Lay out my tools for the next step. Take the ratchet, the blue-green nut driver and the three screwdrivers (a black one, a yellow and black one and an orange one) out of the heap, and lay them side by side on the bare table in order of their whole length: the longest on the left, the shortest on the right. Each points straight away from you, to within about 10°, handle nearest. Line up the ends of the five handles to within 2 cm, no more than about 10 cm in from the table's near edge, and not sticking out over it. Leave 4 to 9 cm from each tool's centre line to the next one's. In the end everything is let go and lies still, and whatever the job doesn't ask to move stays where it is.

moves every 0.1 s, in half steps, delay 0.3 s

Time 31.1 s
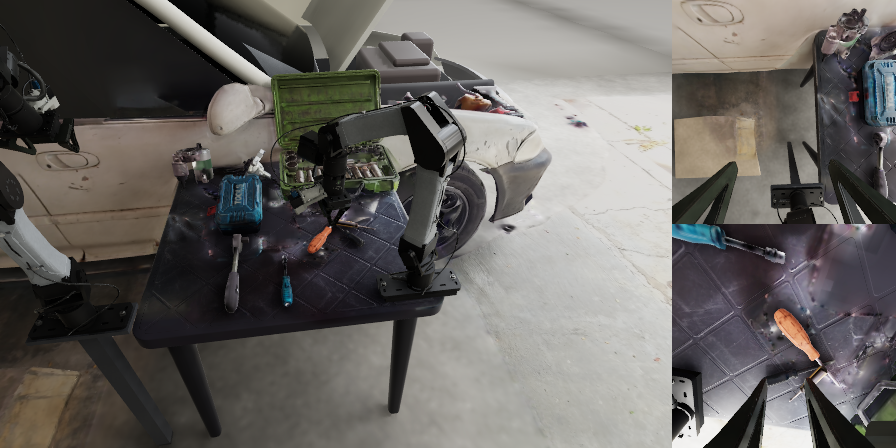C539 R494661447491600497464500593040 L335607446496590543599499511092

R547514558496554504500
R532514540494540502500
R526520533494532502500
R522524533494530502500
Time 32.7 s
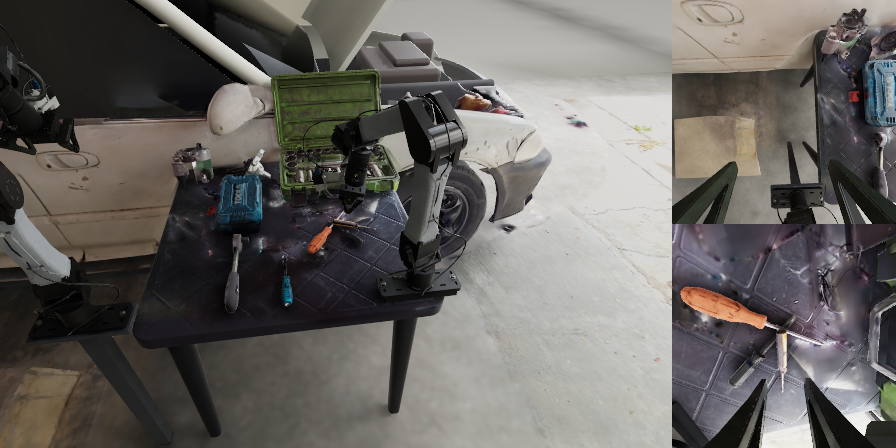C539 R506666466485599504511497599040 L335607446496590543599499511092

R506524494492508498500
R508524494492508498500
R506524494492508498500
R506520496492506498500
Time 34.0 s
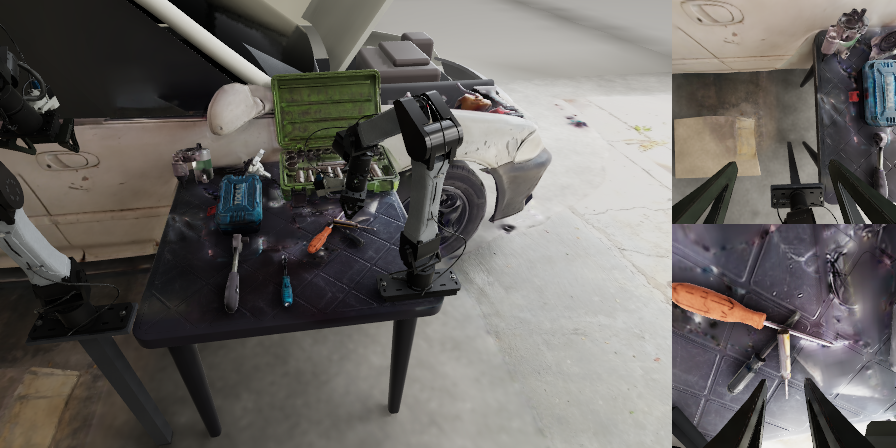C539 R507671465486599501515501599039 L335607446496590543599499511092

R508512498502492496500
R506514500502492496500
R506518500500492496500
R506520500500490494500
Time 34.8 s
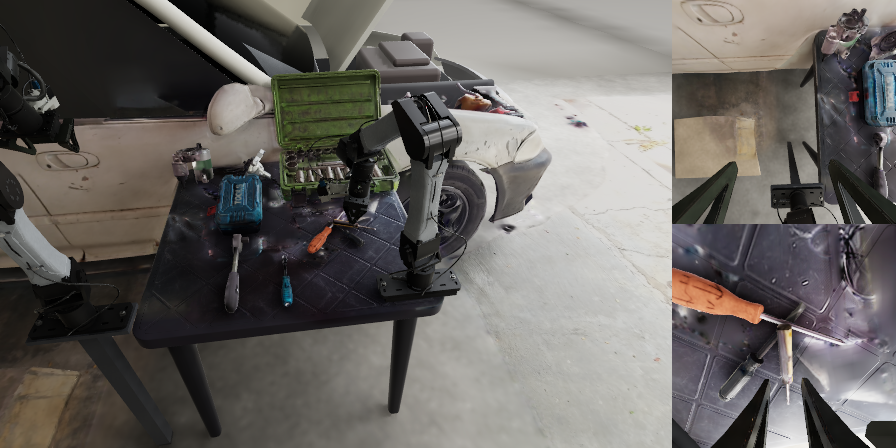C539 R509676464487599500514502599034 L335607446496590543599499511092

R506504500502494496500
R506502502502494496500
R506500502502494496500
R506500502502494496500
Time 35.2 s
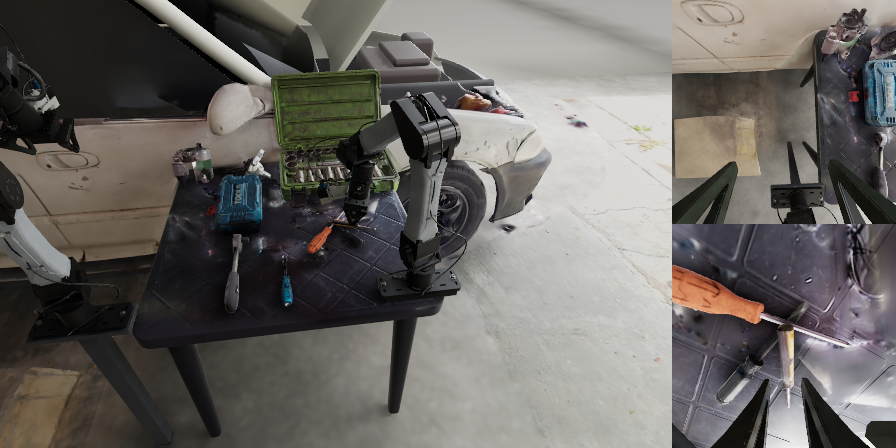C539 R509677464487599499514503599034 L335607446496590543599499511092

R504500502
hold
hold
hold
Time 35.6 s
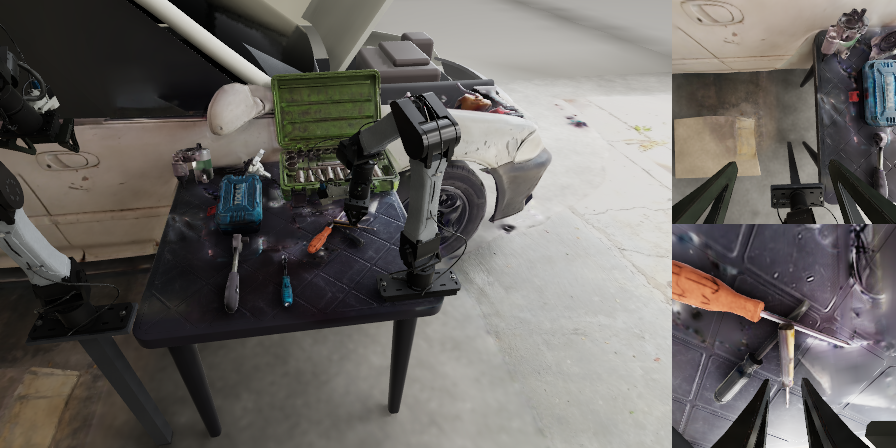C539 R510677464488599500511502599034 L335607446496590543599499511092

hold
R500508500
R500516500
R500520500
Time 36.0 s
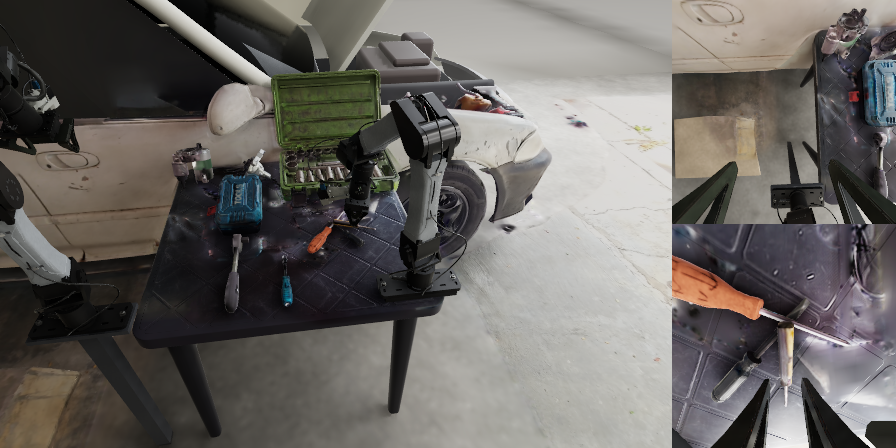C539 R510677464489599500510501599034 L335607446496590543599499511092

R500518496
R500518496
R500518498
R500522496
R500518496
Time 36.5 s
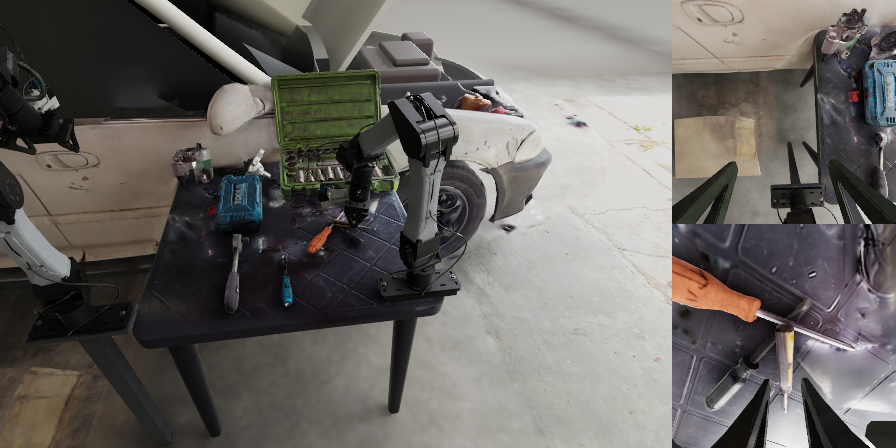C539 R510680465489599500510501599034 L335607446496590543599499511092

R500510496
R500506496
R500504498
R500504498
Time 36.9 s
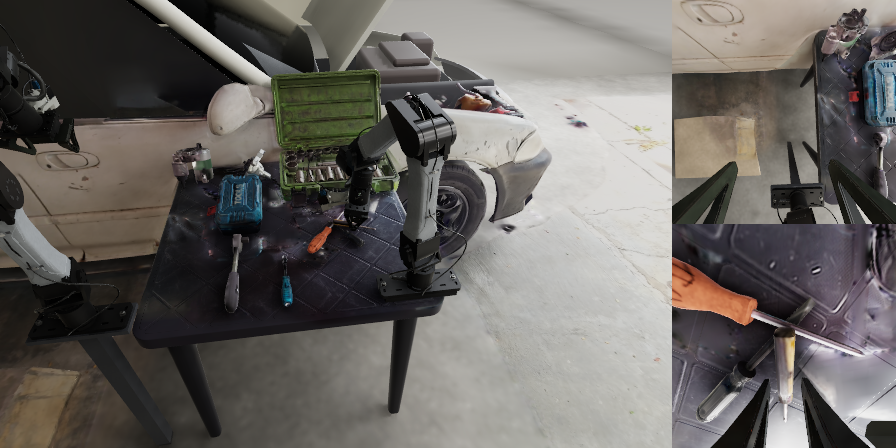C539 R510682465489599500510501599034 L335607446496590543599499511092

hold
hold
hold
hold
hold
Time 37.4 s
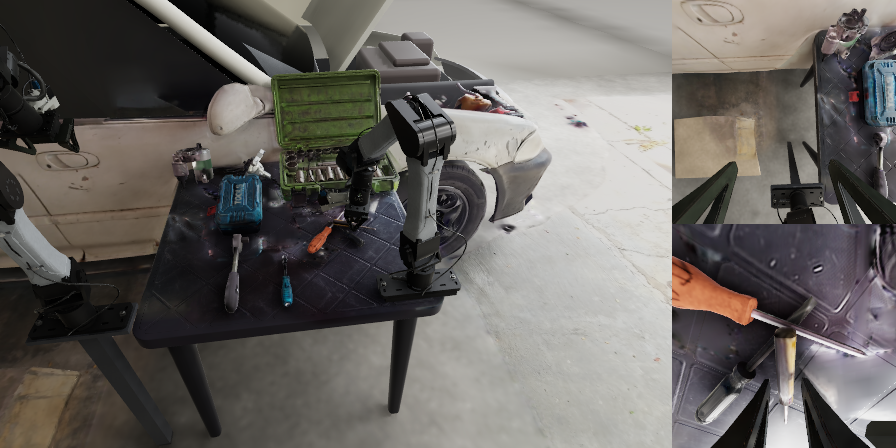C539 R510682464489599500510501599034 L335607446496590543599499511092

R500500500500502500466
R500500500500502500466
R500500500500502500487
R500500500500502500487
R500500500500500500487
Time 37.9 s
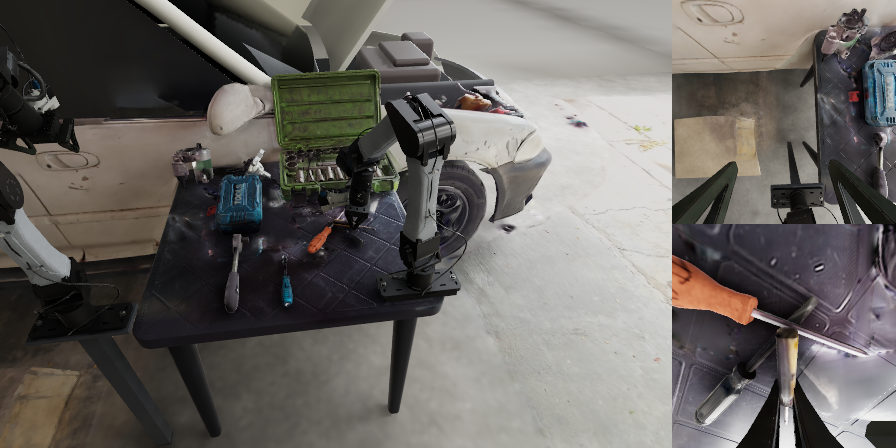C539 R510683464489599500510501599013 L335607446496590543599499511092

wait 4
R496488504
R494478510
R492454510
R485434515504498502490
R478432499508482504490
R471434481512466507490
R470444465512452507490
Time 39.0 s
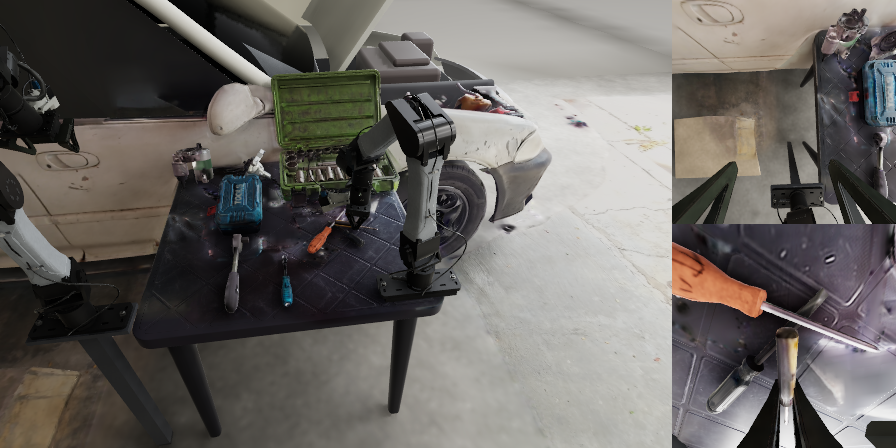C539 R511681462492600495510505599013 L335607446496590543599499511092

R472456459512446505490
R478470453508444502490
R484480447506444500490
R486484449506442500490
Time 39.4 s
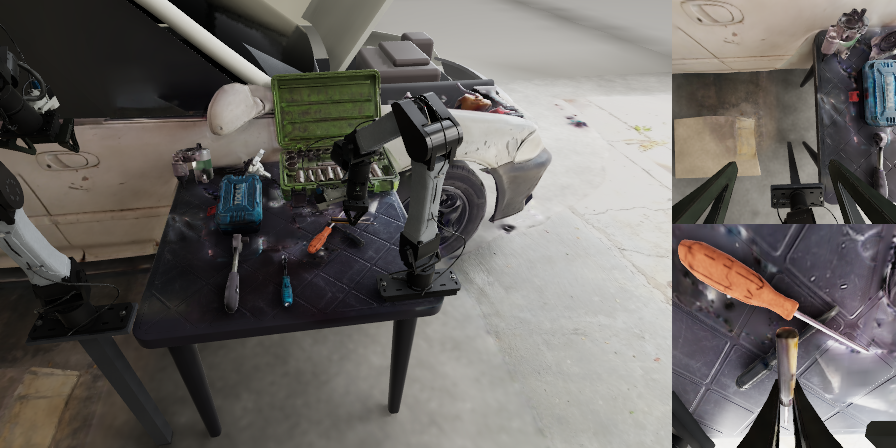C539 R508673457491600496493503600013 L335607446496590543599499511092

R488484451506442500490
R488484451506442500490
R490484453506442500490
R490486453506442500490
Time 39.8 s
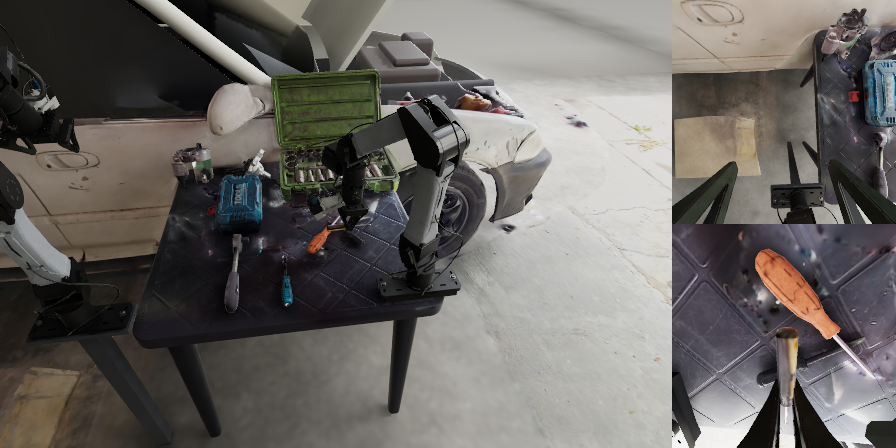C539 R505672448494600494466503594013 L335607446496590543599499511092

R490486455506442502490
R490488453506444502490
R490488453506444500490
R490490453506444500490
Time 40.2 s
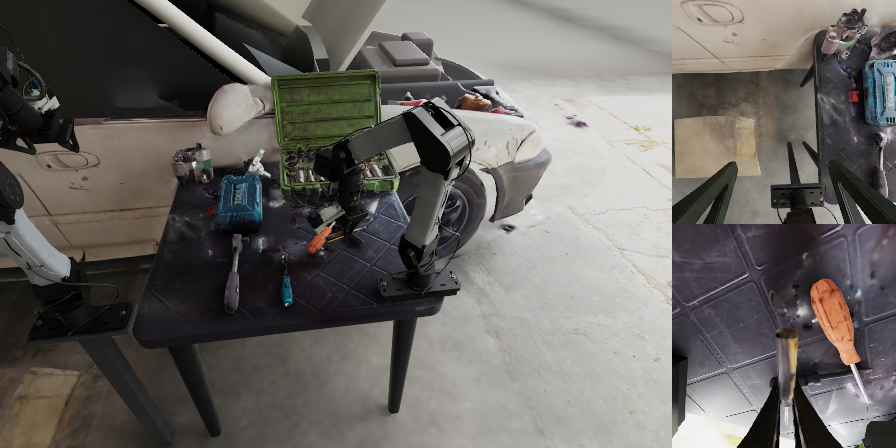C539 R504671441496600494444503583013 L335607446496590543599499511092

R490490455506444500490
R492492456504444500490
R492492454504444502490
R492492454504444502490
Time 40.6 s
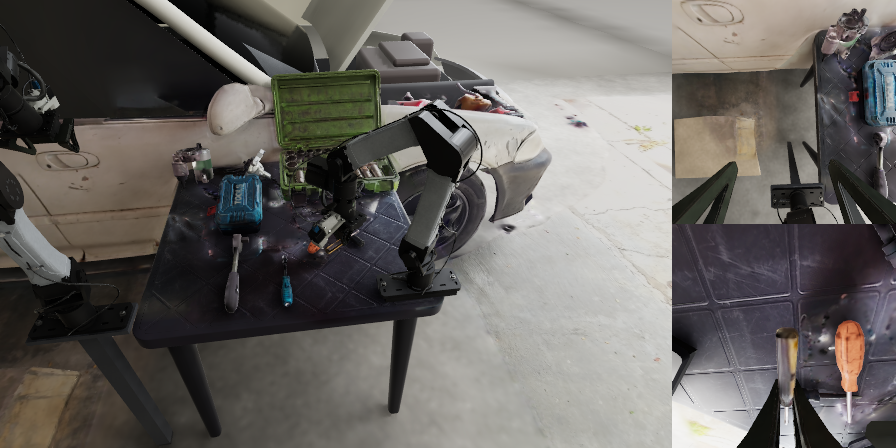C539 R501671432499600495421502561013 L335607446496590543599499511092

R490492451506442502490
R490494449506444502490
R490496449506444502490
R490500447506446502490
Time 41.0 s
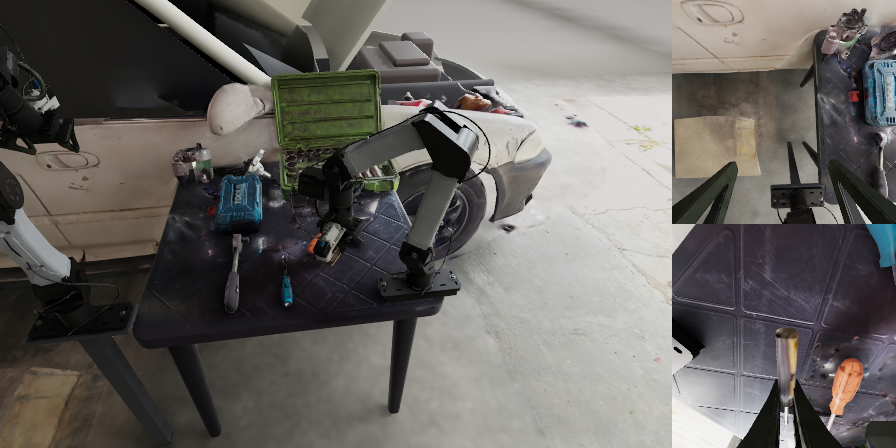C539 R500672425500600495408502540013 L335607446496590543599499511092

R489502445506446502490
R488514453504450504490
R490522465504458504490
R495526474504464502490
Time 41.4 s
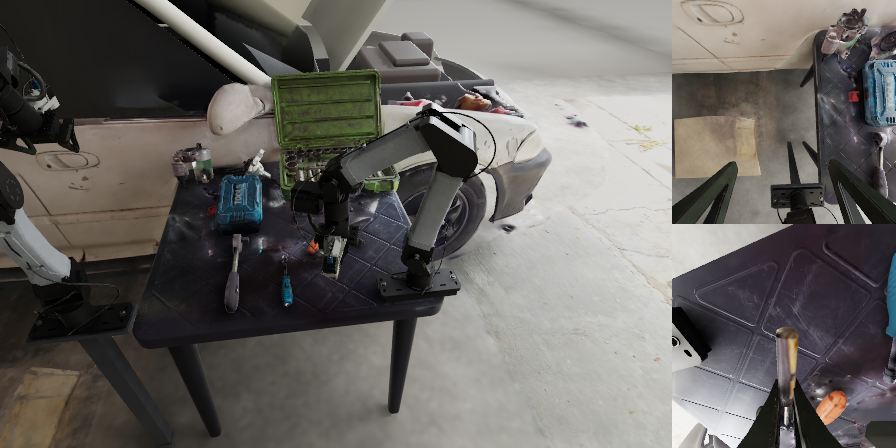C539 R498673414503600498400503508013 L335607446496590543599499511092

R501516482502474498490
R502514492502484498490
R500516498502490500490
R500520498502492500490
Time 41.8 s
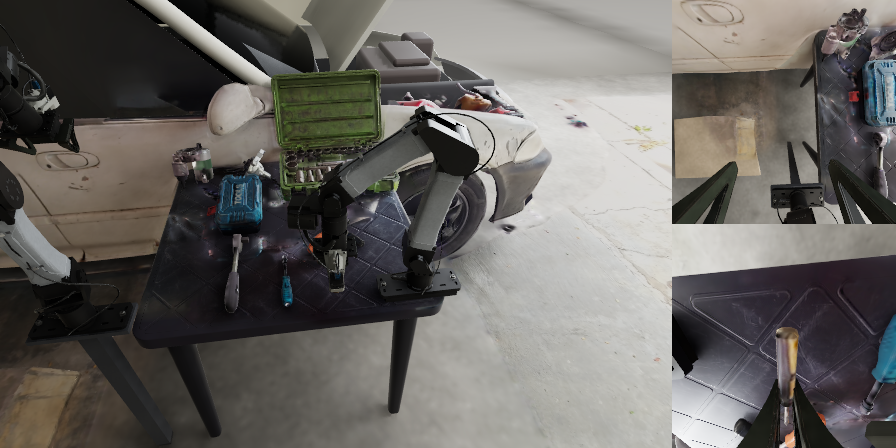C539 R497676410501600499400501492013 L335607446496590543599499511092

R502518498500494500490
R502516498500494500490
R502514498500494500490
R502514498
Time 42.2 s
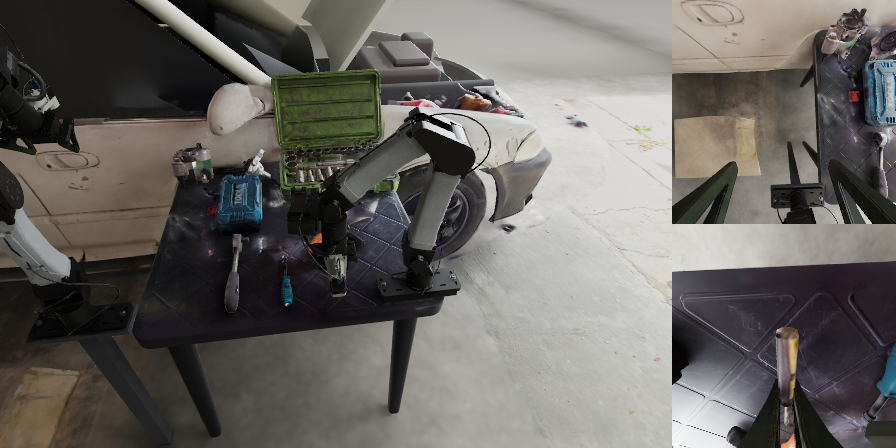C539 R497680409501600499401501489013 L335607446496590543599499511092

R502510498
R500504498
hold
hold
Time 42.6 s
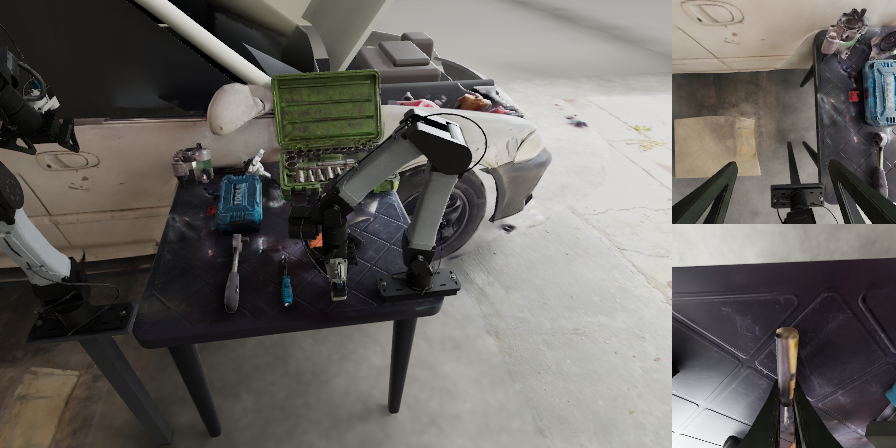C539 R497682409501600499401501488013 L335607446496590543599499511092

hold
hold
hold
hold
hold
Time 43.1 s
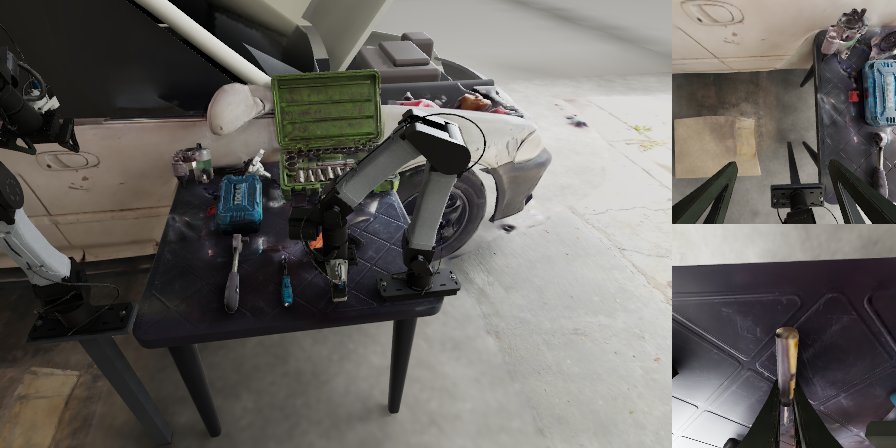C539 R497683409501600499401501488013 L335607446496590543599499511092

hold
hold
hold
R498498500500500500534
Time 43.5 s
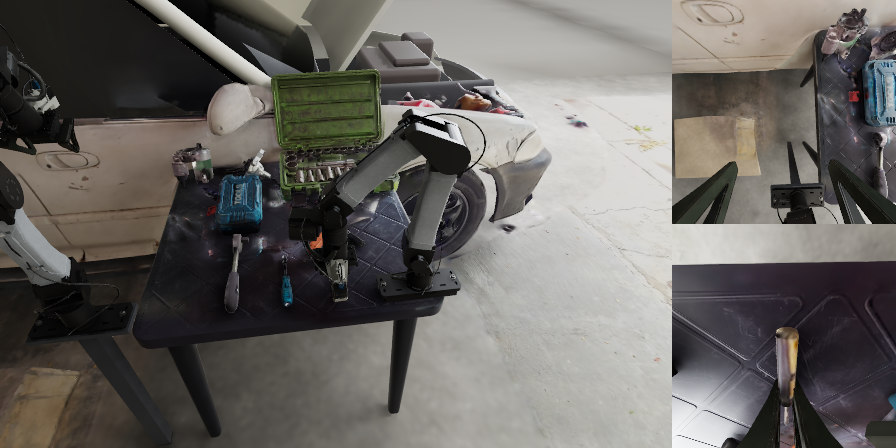C539 R497683409501600499401501486013 L335607446496590543599499511092

R498498500500500500534
R498498500500500500522
hold
hold
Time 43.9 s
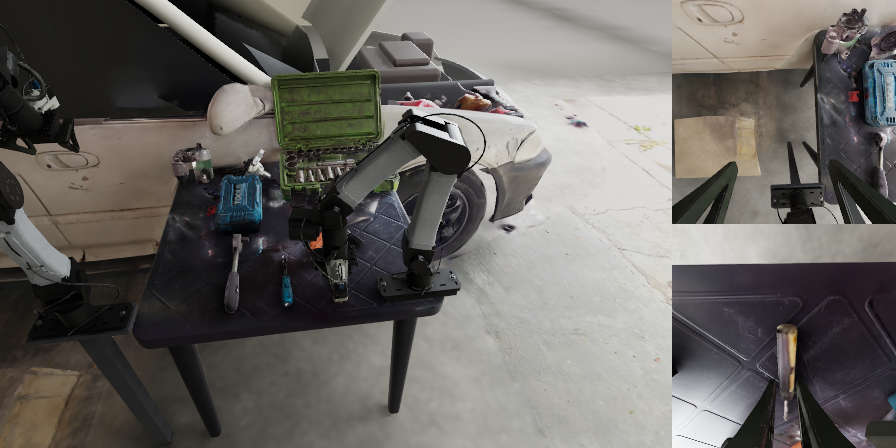C539 R497683409501600499401501486034 L335607446496590543599499511092

hold
R492488502
R486476501
R484458501
R488448501
R488424505502510504500
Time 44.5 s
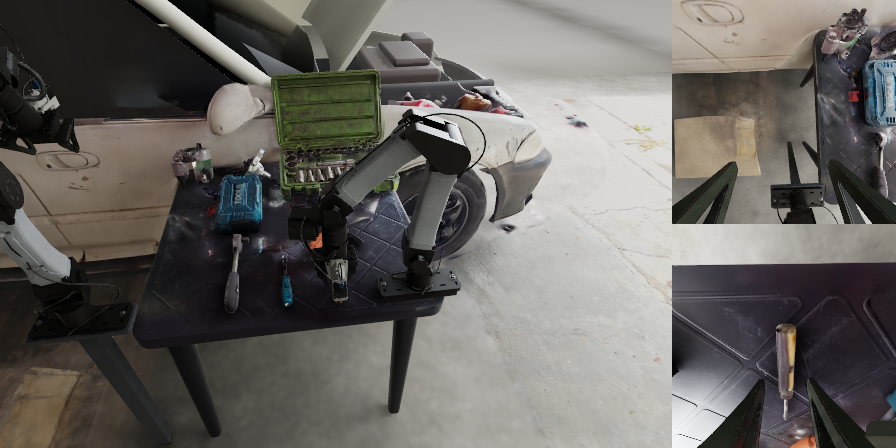C539 R497682409502600499401501486045 L335607446496590543599499511092

R483404511502520508500
R472416537501532512500
R471438563502540510500
R481462565502538506500
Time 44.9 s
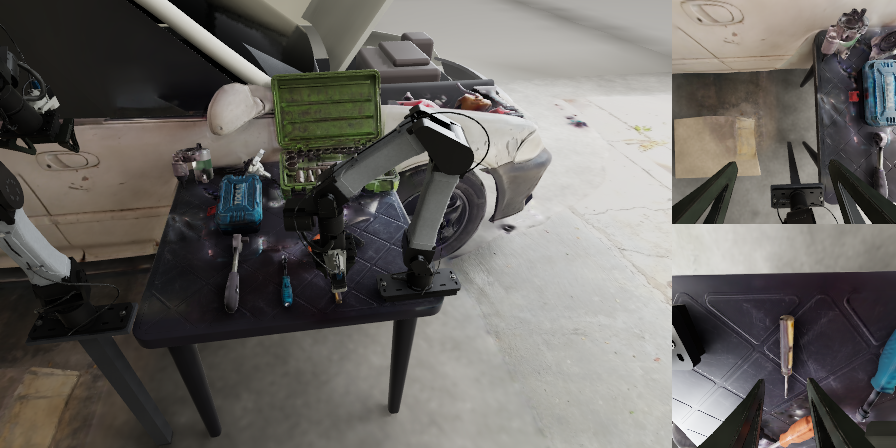C539 R497673409505600499401505487045 L335607446496590543599499511092

R485478569502536502500
R484488577500538500500
R489494566500534498500
R489496568500534500500
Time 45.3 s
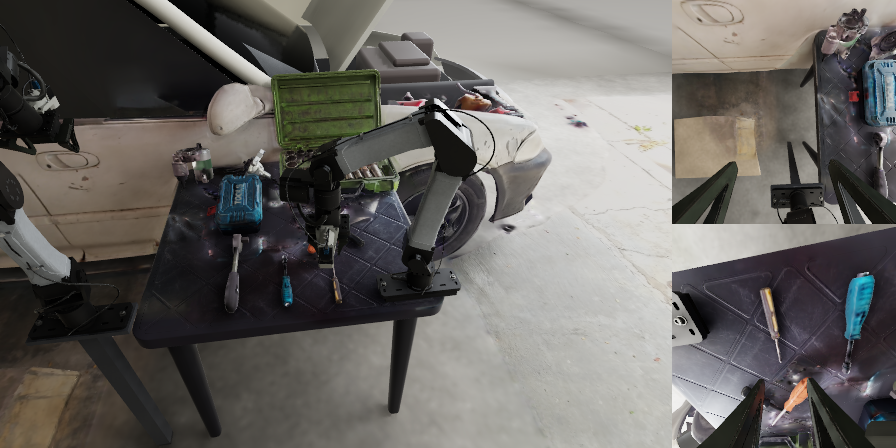C539 R492662418500600499400500504045 L335607446496590543599499511092

R489498574500536500500
R489498568500534500500
R489500570500532500500
R486500575500534500500
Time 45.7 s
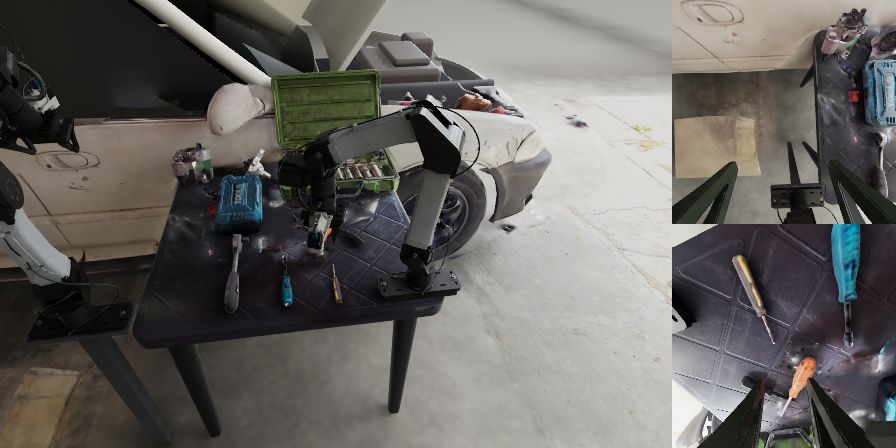C539 R490662428500600499402500519045 L335607446496590543599499511092

R486502575500534500500
R489508566500530500500
R491512556500524500500
R494512550500522500500
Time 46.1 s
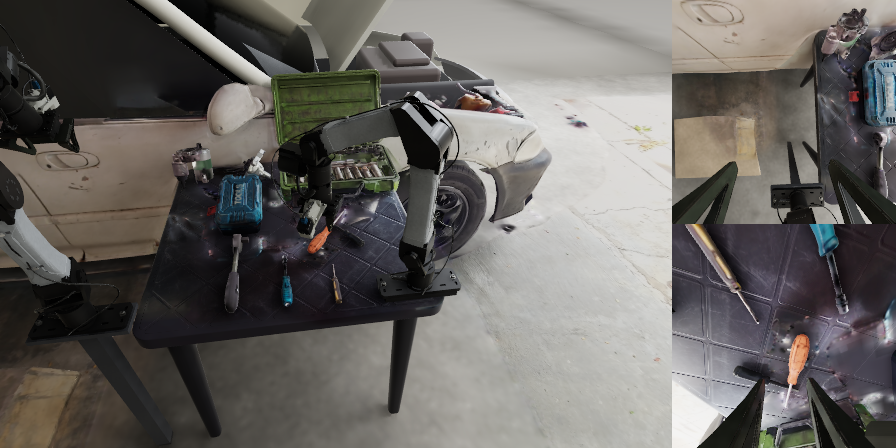C539 R487662440501600499406501534045 L335607446496590543599499511092

R494508536502516500500
R497512522502512502500
R497518514502510502500
R504522510500510500500
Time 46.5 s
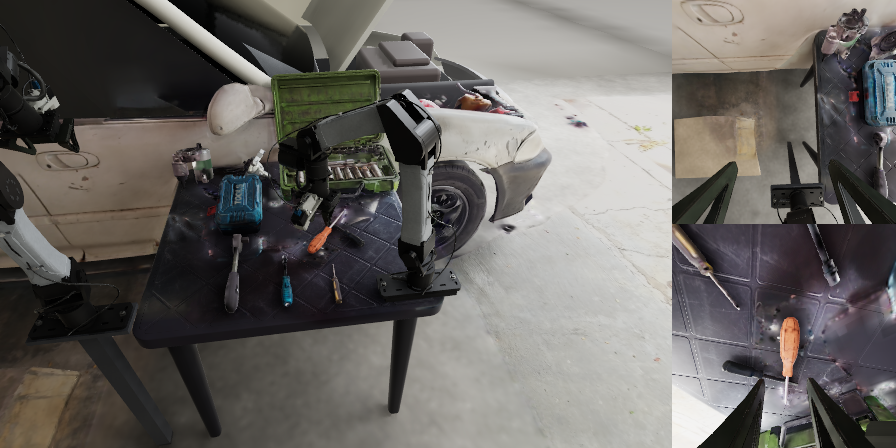C539 R486664448502600498410502544045 L335607446496590543599499511092

R512528505498508496500
R516532503496508496500
R518534501496508494500
R518534501496508494500
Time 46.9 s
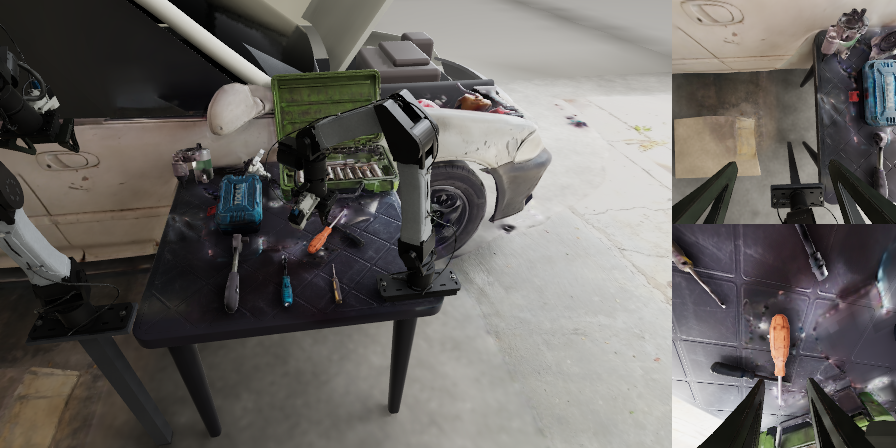C539 R484665450499600501410499544045 L335607446496590543599499511092

R516528499496508496500
R518522499496508496500
R518518499496508496500
R516516501496508496500
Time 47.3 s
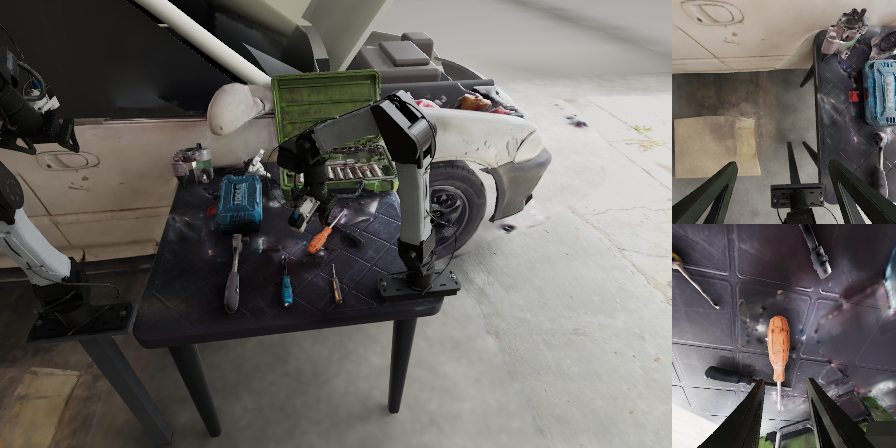C539 R484668450499600500410499544045 L335607446496590543599499511092

R516514501496508496500
R516514501496508496500
R512512501498506496500
R506508498
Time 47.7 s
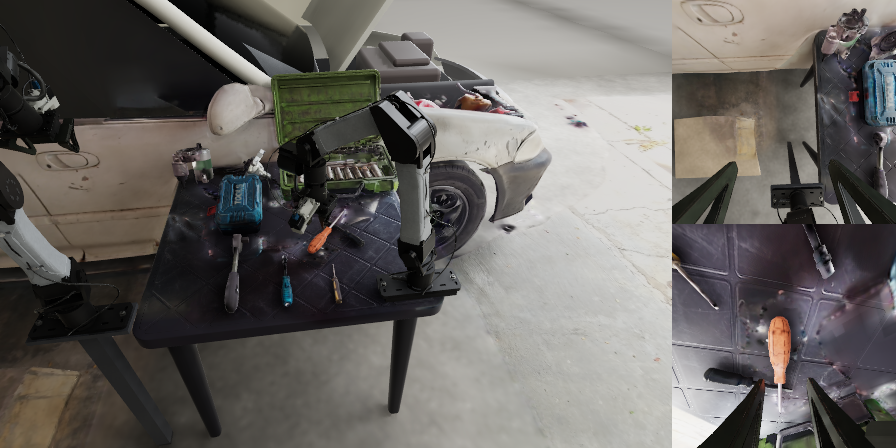C539 R484669450499600500410499544045 L335607446496590543599499511092

R502504500
hold
hold
hold
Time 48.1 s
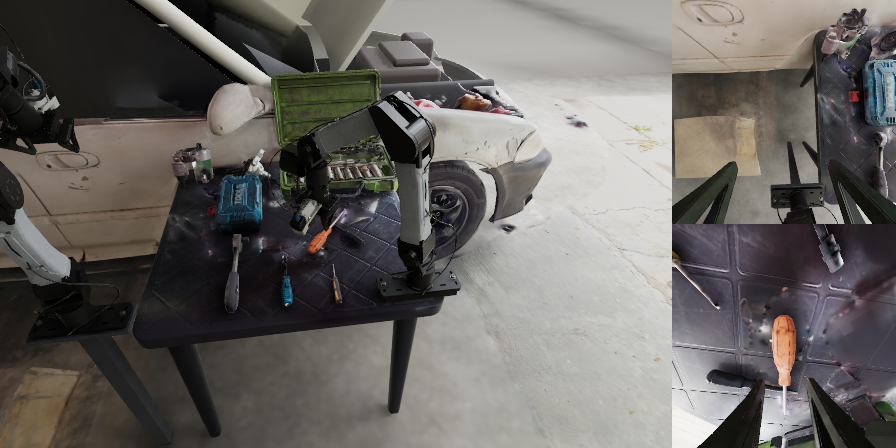C539 R486670449501600499412501547045 L335607446496590543599499511092

R502518500500500500506
R502534498500500500506
R506532496
R506528496
R500524498
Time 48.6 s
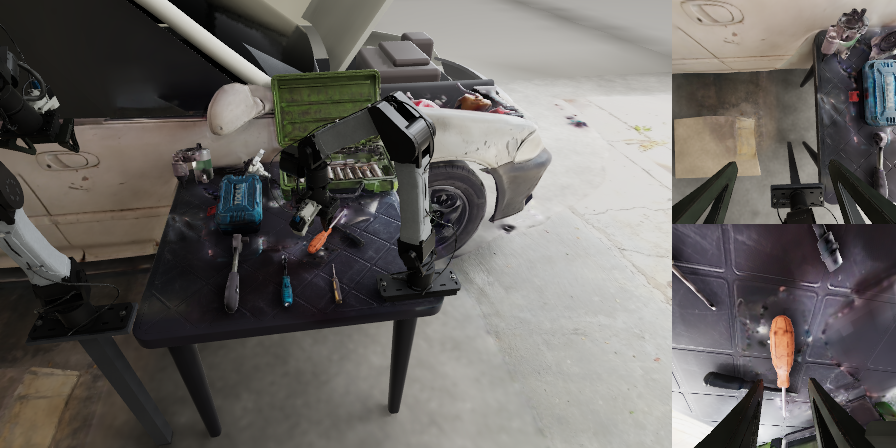C539 R485672450500600500412500547049 L335607446496590543599499511092

R500524498
R504520496
R502516498
R500514500
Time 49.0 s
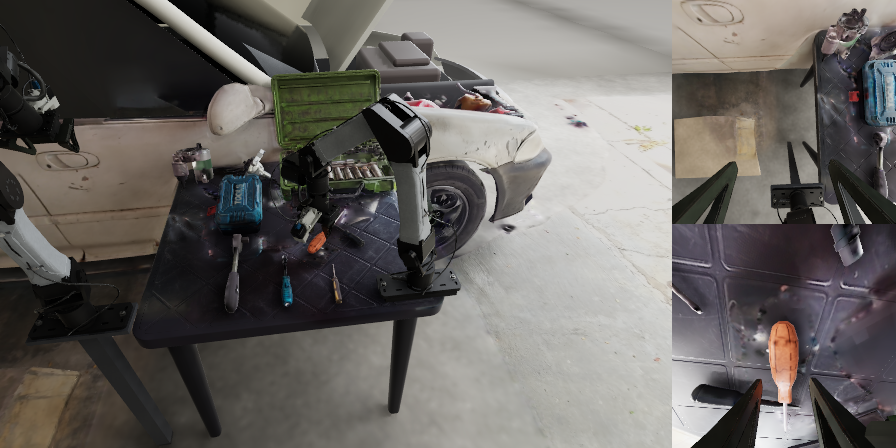C539 R486677449500600499412501547050 L335607446496590543599499511092

R500516500
R502518498
R502512498
R502506498
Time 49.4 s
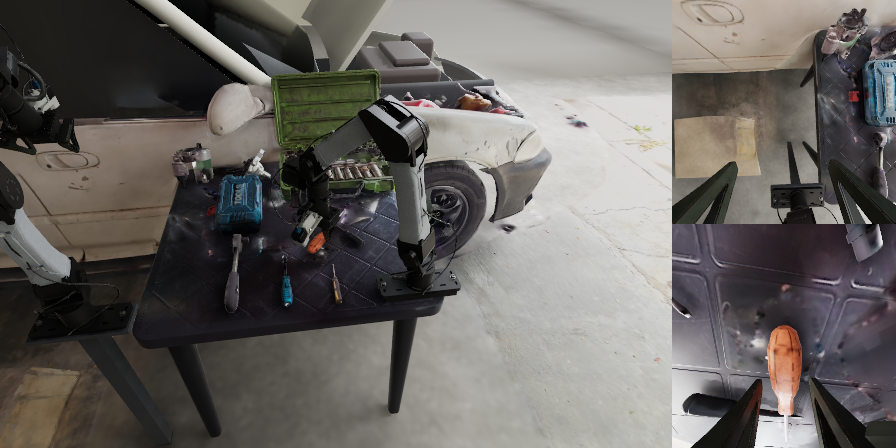C539 R486681449501600499412501547050 L335607446496590543599499511092

hold
hold
hold
R500500500500500500460
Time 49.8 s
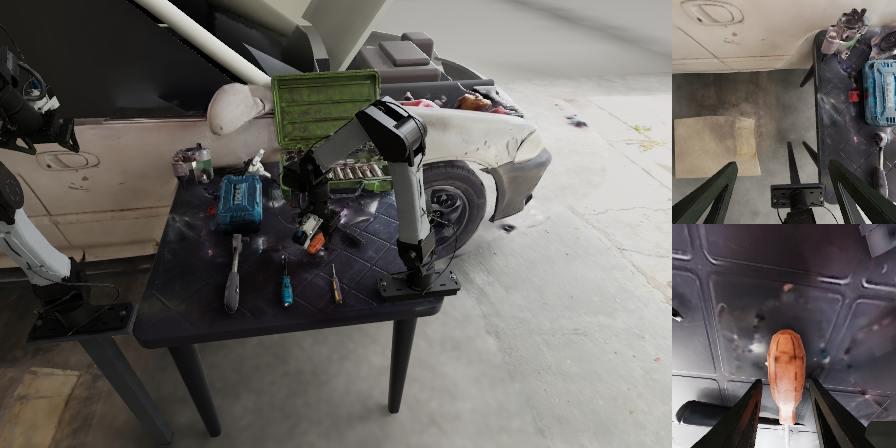C539 R486682449501600499412501547050 L335607446496590543599499511092

R500500500500498500460
R500500500500498500470
R500500500500498500473
R500500500500500500473
R500500500500500500473
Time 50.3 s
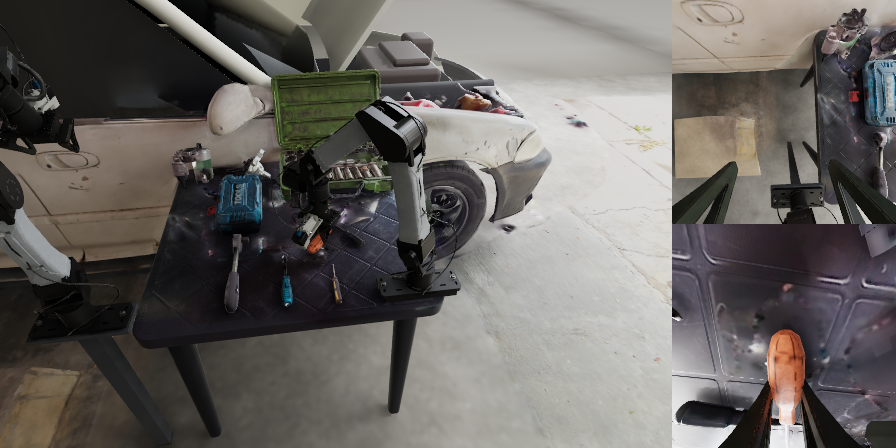C539 R486682449501600499412501547028 L335607446496590543599499511092

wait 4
R496490502
R492478506
R486456505
R478434509
R456432490506490508490
R439436469508484510490
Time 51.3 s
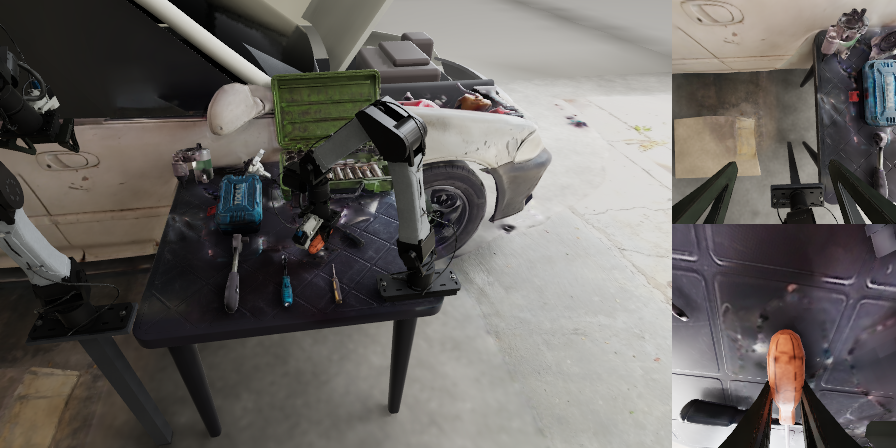C539 R487682448503600498412504547028 L335607446496590543599499511092

R434440455508482510490
R428446447507478512490
R429452443505478514490
R431456437505476512490
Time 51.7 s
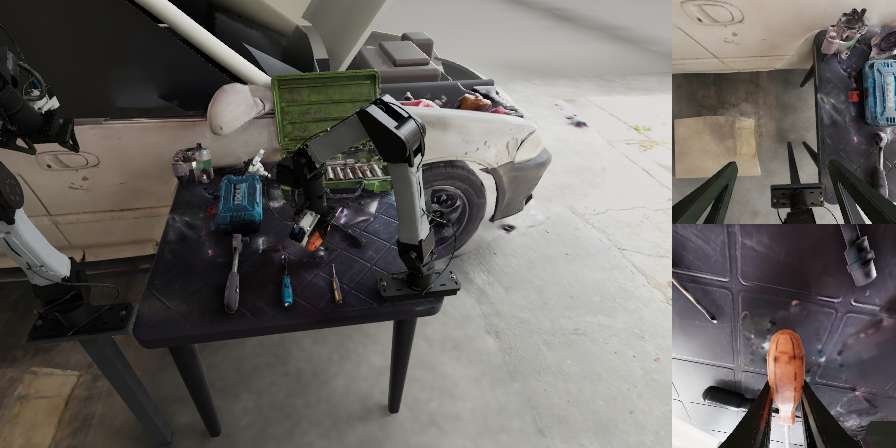C539 R485677445506600496410507542028 L335607446496590543599499511092

R431462435504474510490
R429468433504472510490
R431476433502472508490
R435484429502472506490
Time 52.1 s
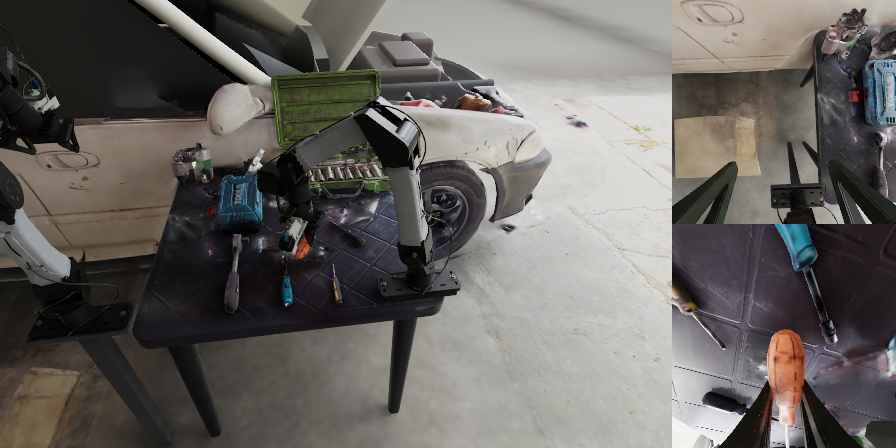C539 R475672433504600498404505527028 L335607446496590543599499511092

R435486427500472506490
R435484427500472506490
R435488427500472506490
R433492425500472506490
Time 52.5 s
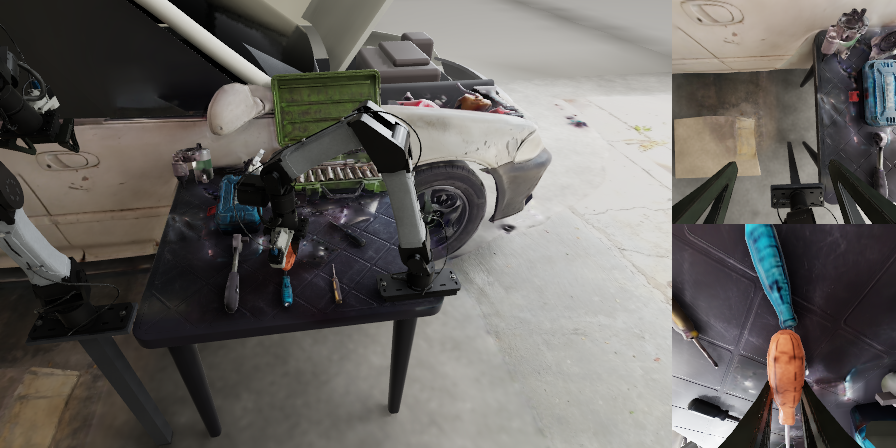C539 R467672423503600499401503513028 L335607446496590543599499511092

R437494427500474506490
R454490448500480506490
R464498460500484506490
R466506466500486506490
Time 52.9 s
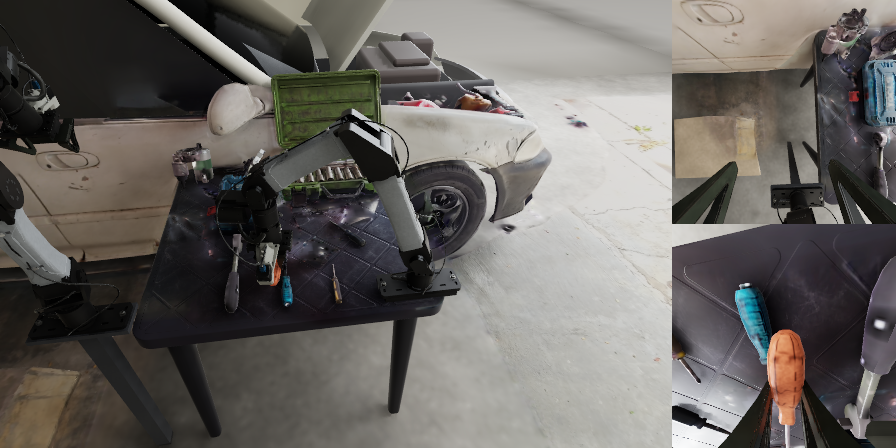C539 R457674410503600500400503497028 L335607446496590543599499511092

R466512464500484504490
R467508468500486506490
R471504479500490508490
R473500487500492508490
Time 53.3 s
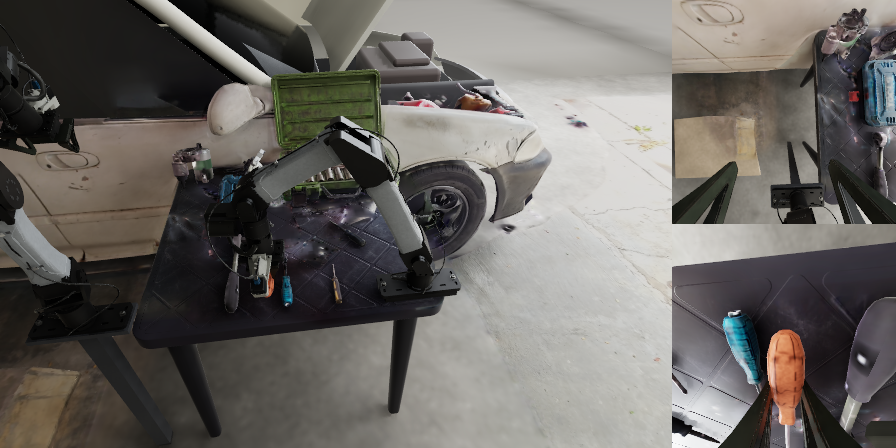C539 R455676406504600500400504492028 L335607446496590543599499511092

R478502489500494506490
R482506489500494506490
R484506489500494506490
R490508490500494504490
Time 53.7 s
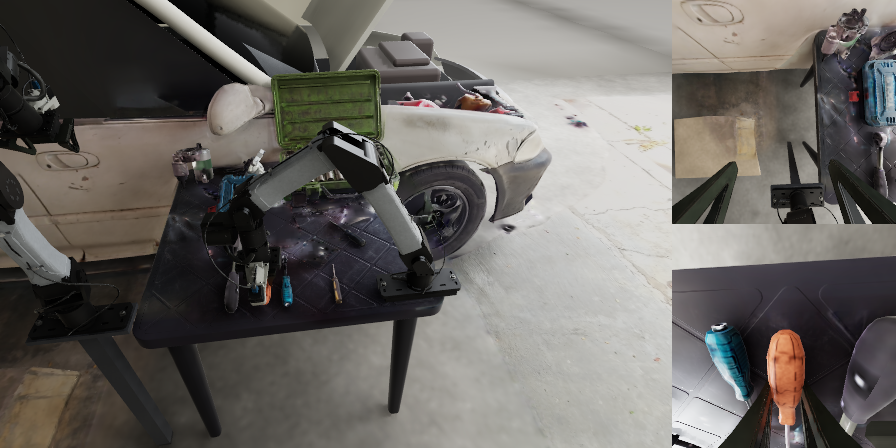C539 R453680404504600500401504489028 L335607446496590543599499511092

R498514490500494500490
R500512490500494500490
R501506488500494500490
R498500490500494500490
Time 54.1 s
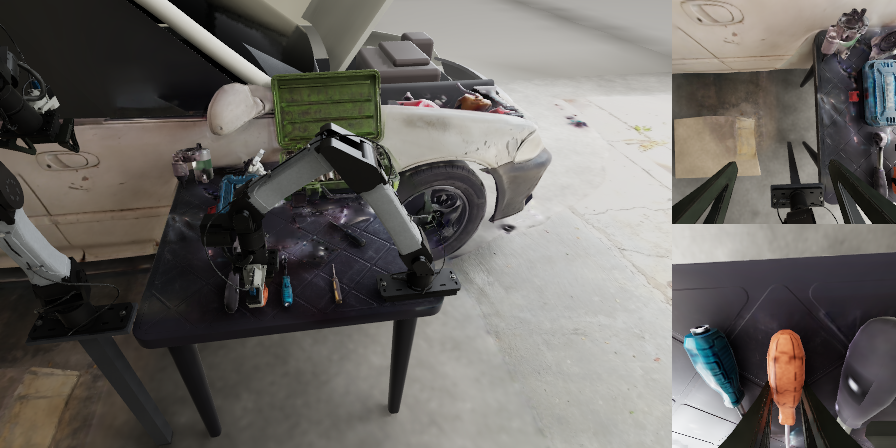C539 R451681404501600500401501489028 L335607446496590543599499511092

R498498490500494500490
R498498490500494500490
R499498488500494500490
R498498490500494500490
R498500490
R498500492
hold
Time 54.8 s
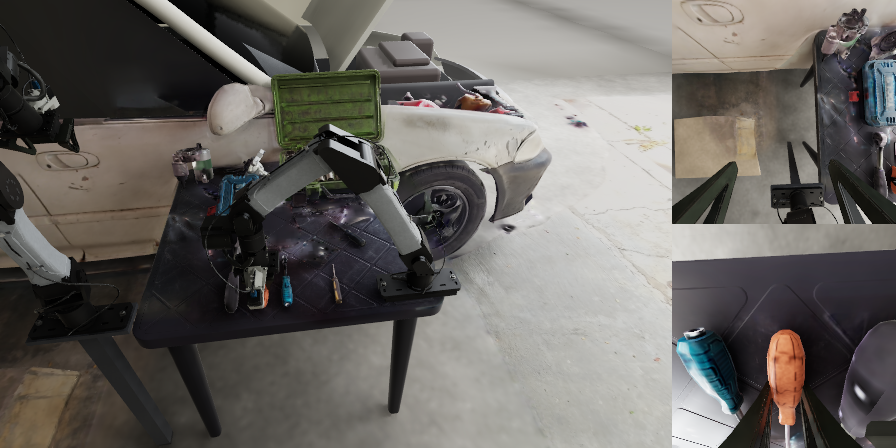C539 R452682404501600500401501488028 L335607446496590543599499511092

hold
hold
R498498500498500500517
R498498500498500500517
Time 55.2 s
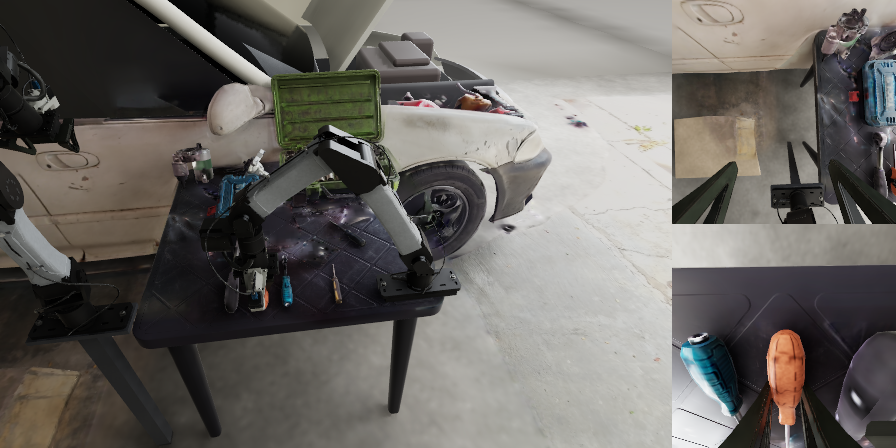C539 R452682402501600500401502486028 L335607446496590543599499511092

R496498500498500502514
R496496500
R498496500
R498496500
R492486500
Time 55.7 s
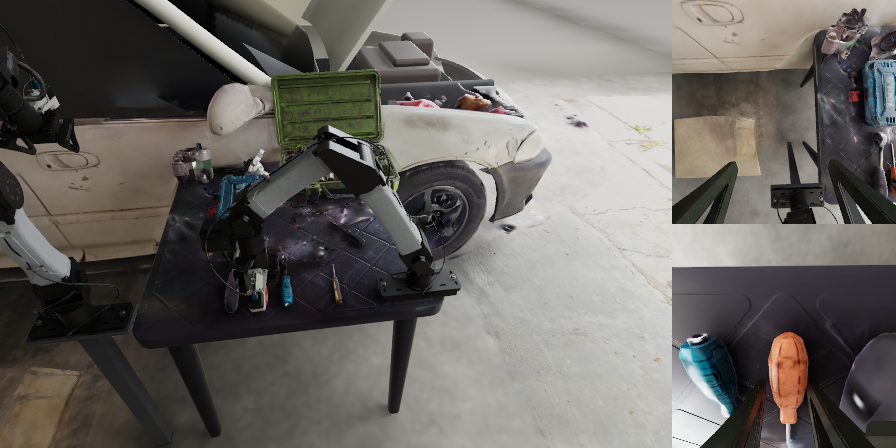C539 R452683402502600500401502485043 L335607446496590543599499511092

R486474499
R484452499500504502500
R486436501
R496430506500522504500
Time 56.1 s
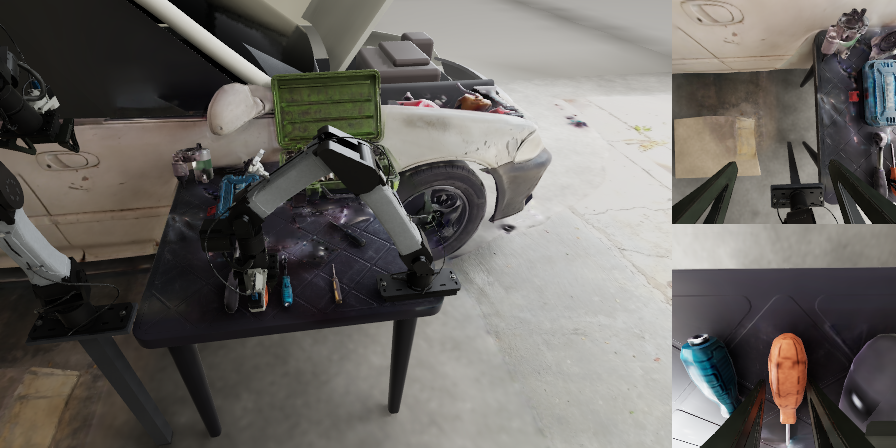C539 R451681402502600500401502485043 L335607446496590543599499511092

R500422510500538506500
R513428521502550508500
R518430533501558512500
R530442541501562512500
